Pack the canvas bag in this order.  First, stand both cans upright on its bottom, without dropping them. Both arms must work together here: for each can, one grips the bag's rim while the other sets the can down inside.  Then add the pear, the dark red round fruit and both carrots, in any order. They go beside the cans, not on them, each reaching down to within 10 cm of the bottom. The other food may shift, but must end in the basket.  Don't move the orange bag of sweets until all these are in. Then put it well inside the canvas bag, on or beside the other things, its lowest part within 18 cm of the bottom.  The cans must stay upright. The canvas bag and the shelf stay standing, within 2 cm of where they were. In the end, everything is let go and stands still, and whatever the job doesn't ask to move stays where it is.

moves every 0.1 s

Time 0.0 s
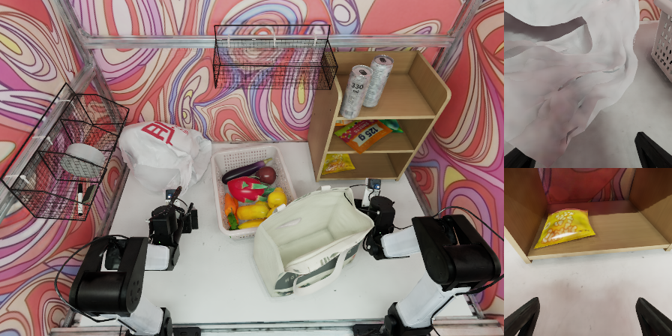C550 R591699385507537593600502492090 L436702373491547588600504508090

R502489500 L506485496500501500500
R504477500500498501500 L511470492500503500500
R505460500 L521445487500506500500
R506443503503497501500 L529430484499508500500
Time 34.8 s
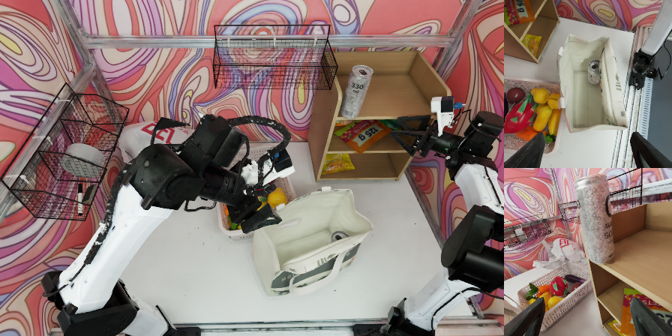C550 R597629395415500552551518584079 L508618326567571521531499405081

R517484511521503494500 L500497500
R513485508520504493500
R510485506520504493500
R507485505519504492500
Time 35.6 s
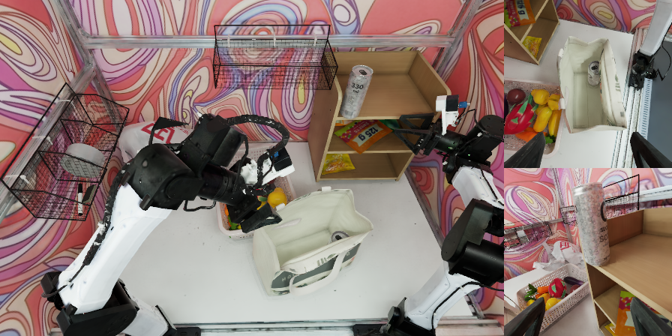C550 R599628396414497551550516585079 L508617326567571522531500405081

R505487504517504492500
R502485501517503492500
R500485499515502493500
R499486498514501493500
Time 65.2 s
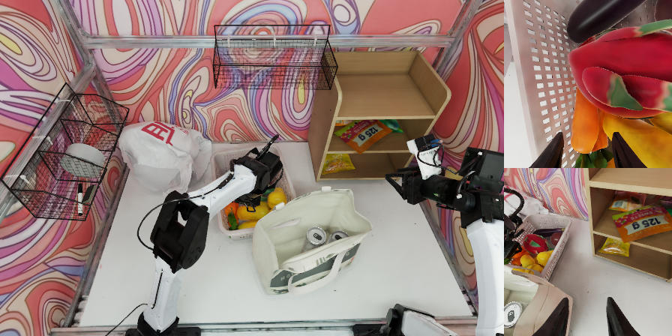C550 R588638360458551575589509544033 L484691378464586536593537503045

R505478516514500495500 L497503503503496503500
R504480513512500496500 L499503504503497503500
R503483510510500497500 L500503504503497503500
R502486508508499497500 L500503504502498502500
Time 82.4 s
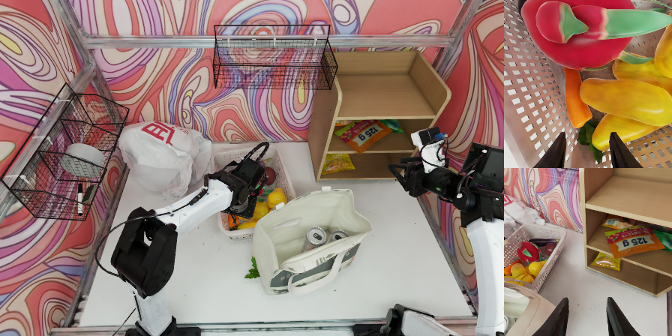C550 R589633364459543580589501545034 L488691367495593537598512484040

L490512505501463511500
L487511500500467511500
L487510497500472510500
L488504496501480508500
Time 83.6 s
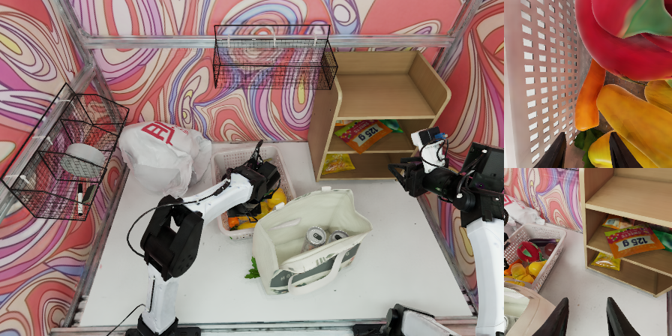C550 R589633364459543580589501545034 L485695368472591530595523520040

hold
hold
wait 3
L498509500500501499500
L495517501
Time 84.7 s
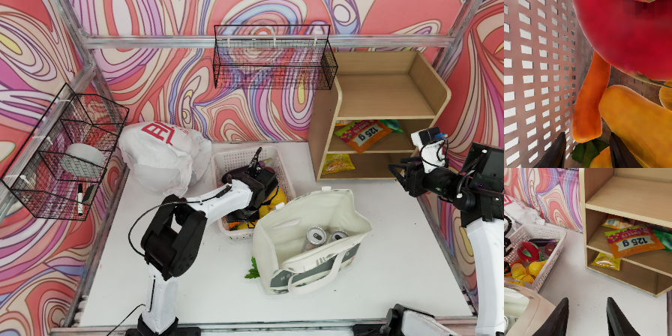C550 R589633364459543580589501545034 L484702367471591530595524520040

L495519503
L495521502
L494522502
L494523502
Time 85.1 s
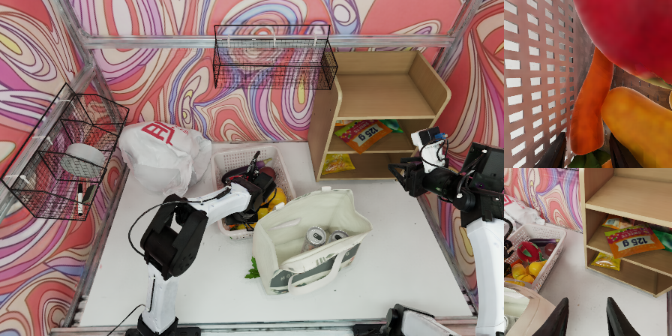C550 R589633364459543580589501545034 L483706367471591531595523520040

L495519502
L497515502
L497513502
L497511501
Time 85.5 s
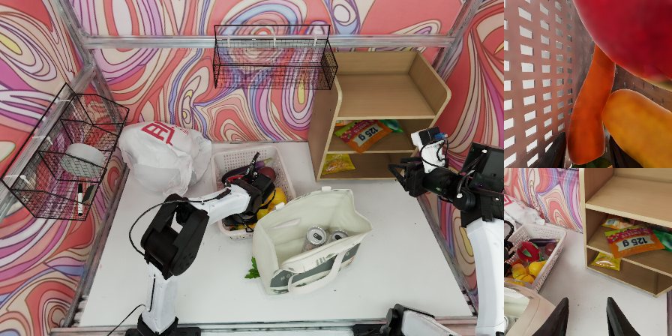C550 R589633364459543580589501545034 L483707367471591531595523520040

L497511501
L497511501
L497510500499501499472
L497509499499501499472
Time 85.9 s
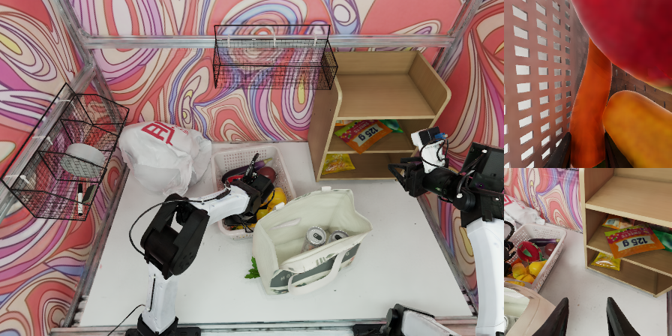C550 R589633364459543580589501545034 L482709368472590532595522520027

L498507498498501499483
L498504497498500500487
L498503497498500499487
L498503497498500499487
L498503497
L498503497
L498503497
L499503497
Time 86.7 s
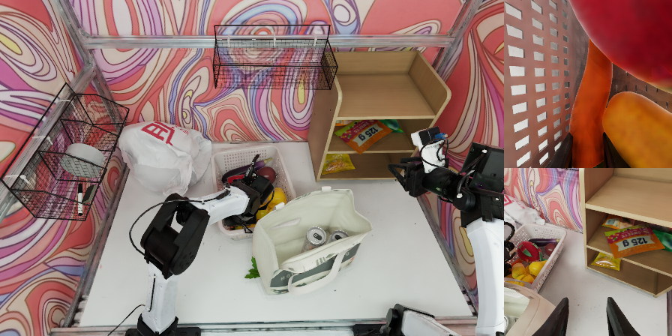C550 R589633364459543580589501545034 L482709368472590532596523519026

L499503497
L498503497
L498503497
L498503497
L498498497496497501490
L498492497494494504490
L498487497492492506490
L498482496491491507490
L496478494491490507490
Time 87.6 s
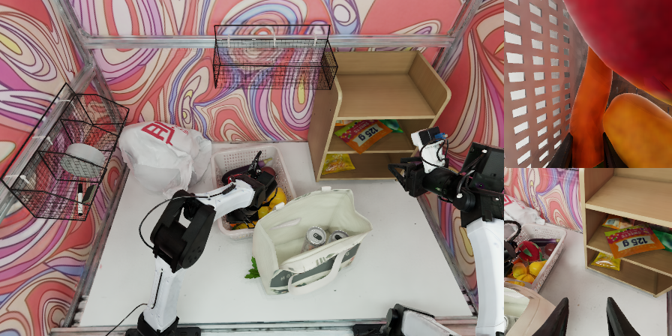C550 R589633364459543580589501545034 L483708369466591524593529521026

L496474493492490508490
L495472491492490508490
L494472490491490509490
L495467488492492508490
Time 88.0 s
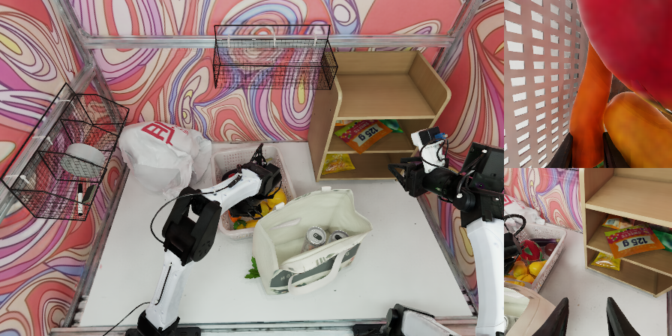C550 R589633364459543580589501545034 L484703370460590516590535526026

L497461486493495507490
L501448484497502503490
L505439484500507499490
L509424482504517494490
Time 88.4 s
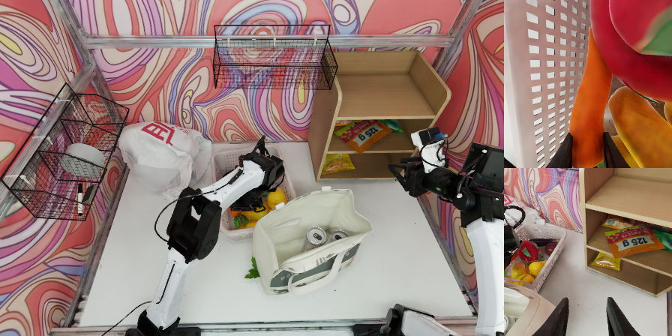C550 R589633364459543580589501545034 L484694370458590513589538525026

L514404482508524489490
L516394481511530484490
L516396481512533483490
L517413478510535485490
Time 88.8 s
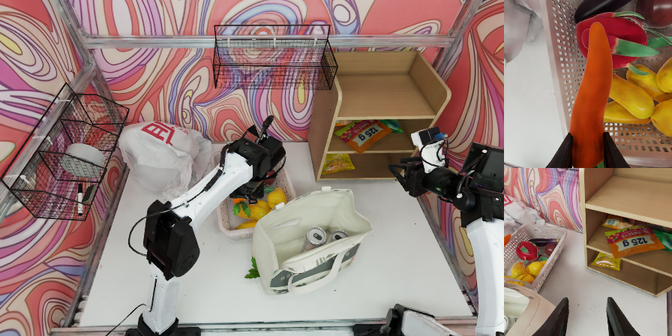C550 R589633364459543580589501545034 L488668367477592532597523503026

L521426479509537486490
L526436477509538486490
L529437476511539484490
L532437472511539483490
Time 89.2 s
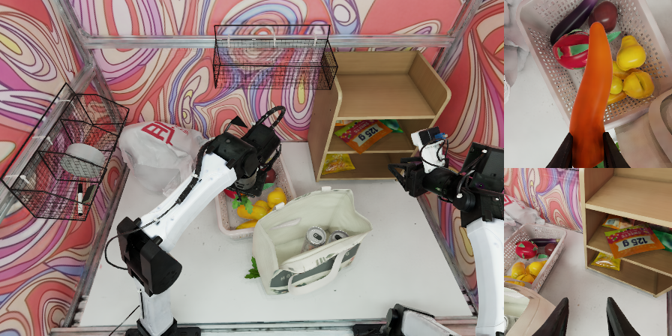C550 R589633364459543580589501545034 L494653362500591541595513471026

L534439467511540483490
L539447457508541485490
L543452449506542486490
L547459437502541488490
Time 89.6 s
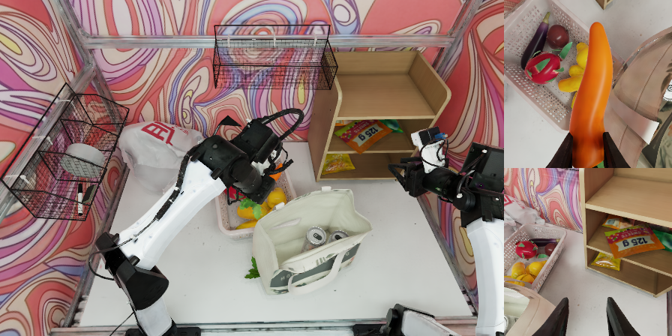C550 R589633364459543580589501545034 L504644351525589538578505438026

L548463428500540490490
L540469430499534493490
L530476437498528496490
L515481460499517497490
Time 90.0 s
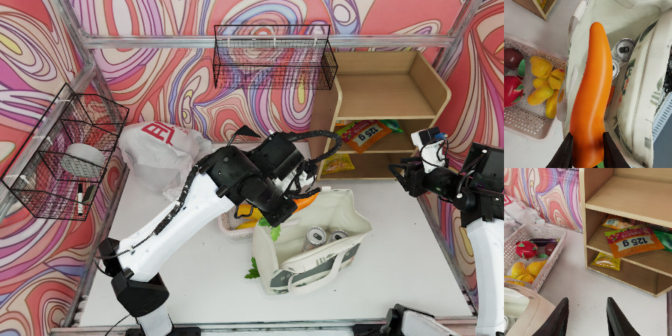C550 R589633364459543580589501545034 L517639333538589526554501416026

L505485478500509497490
L501487489500504497490
L500487491500503496490
L501486492501502496490
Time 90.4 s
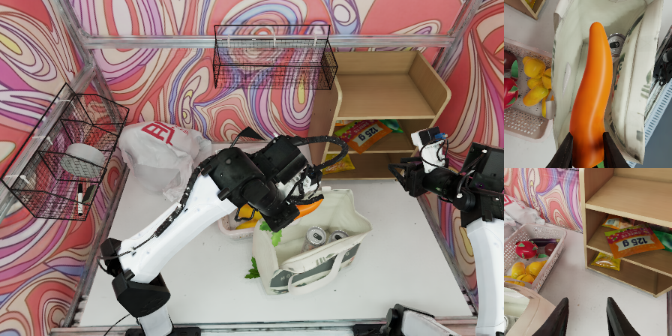C550 R589633364459543580589501545034 L518639331538590523550501414026

L502485492501502495490
L501486493501502495490
L501489494501502496490
L499492496501501497490
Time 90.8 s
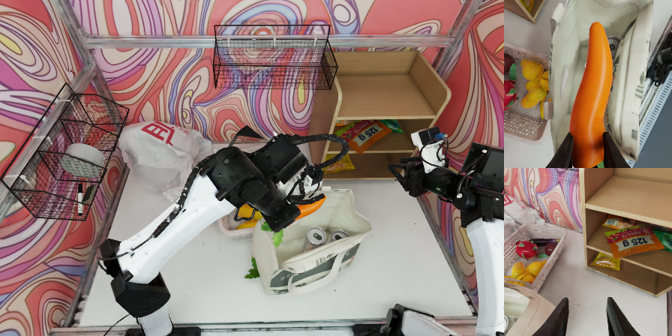C550 R589633364459543580589501545034 L519638330540589522549499413026

L499492497
L498493498
L499495499
L500497500
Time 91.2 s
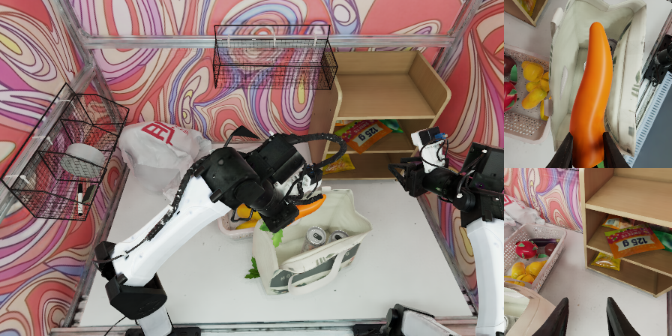C550 R589633364459543580589501545034 L518635329542588523549499413026

hold
L501501501
L501501502
L501501502
L501501502
L501501501
L501501501
L501501501
L501501501
L501501501
L501501501
hold
L505517498499505505490
L510532496497509510490
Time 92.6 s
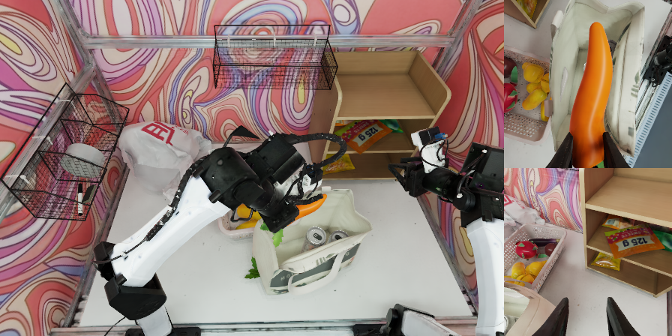C550 R589633364459543580589501545034 L518636329542588523547500412026

L517556491495517518490
L522575488493522524490
L521582488493525525490
L517579488493525522490
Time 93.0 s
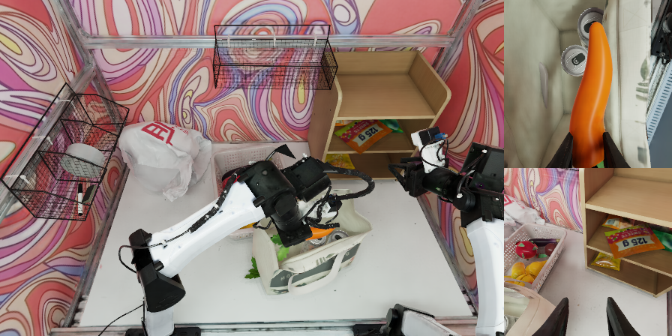C550 R589633364459543580589501545034 L526656326526596510529502404026

L508562493495521515490
L502548496496517510490
L499538498497513507490
L498534500497511506490
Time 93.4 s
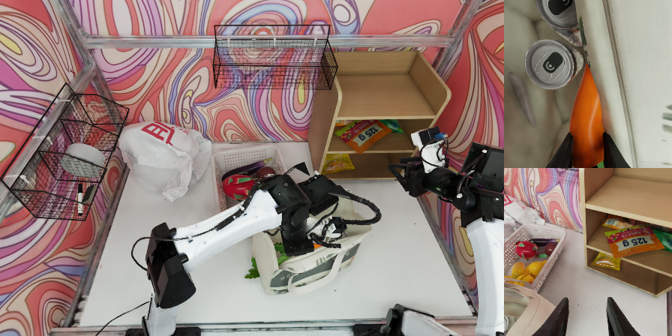C550 R589633364459543580589501545034 L528669326519598505513503401026

L496535501496509506490
L494537502496507506490
L493537501497506506490
L493536502497506505490
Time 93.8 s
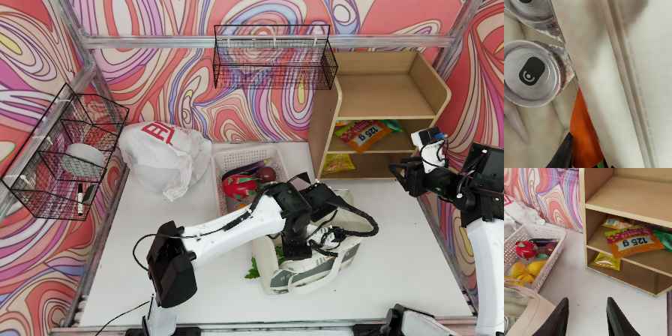C550 R589633364459543580589501545034 L528677326517598503504502400026

L493535503498505505490
L493535503498505505490
L492534502499504505490
L492535502499504505490
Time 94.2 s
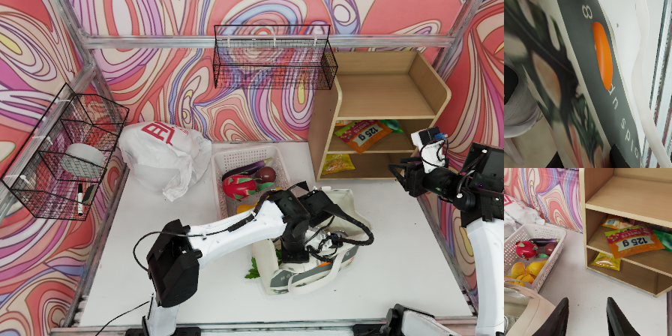C550 R589633364459543580589501545034 L528684326516599503499503400026

L492527501499503505490
L492519502499502505490
L492513501498500505490
L490513500498500505490
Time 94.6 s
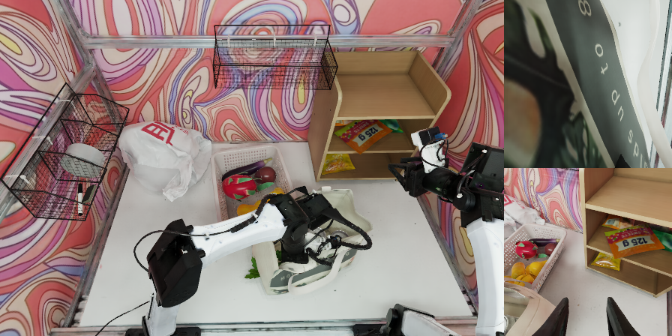C550 R589633364459543580589501545034 L529687327517598504497504400026

L489513499497500506490
L488513499497500506490
L489512499497499506490
L490509498498499505490
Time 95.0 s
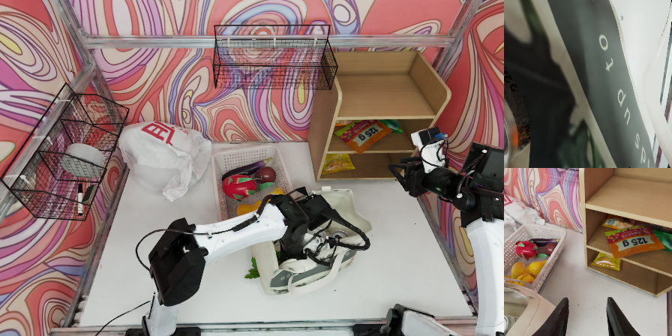C550 R589633364459543580589501545034 L528689327515599503497503400026

L493505498499500503490
L495501498
L498499498
L499498499
